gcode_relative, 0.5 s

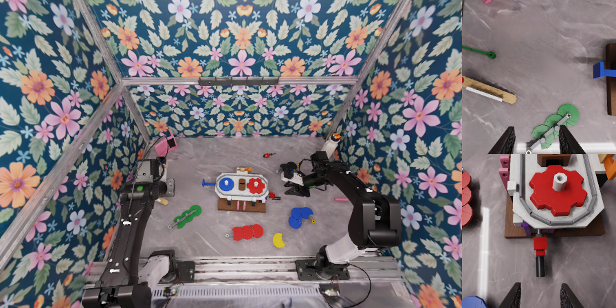R 297 -198 126, 9 67 -74, 99 -14 0, 35. L 269 314 212, 57 0 -82, 0 -100 0, 41. Camera -119 62 883, 64 -1 -77, -1 -100 0

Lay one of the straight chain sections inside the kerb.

T1 G91 G1 X76.2 Y1.9 Z-6.8 A-0.7 B3.3 C-31.9 S75.4
T2 G91 G1 X0.0 Y0.0 Z0.0 A0.0 B0.0 C0.0 S42.2
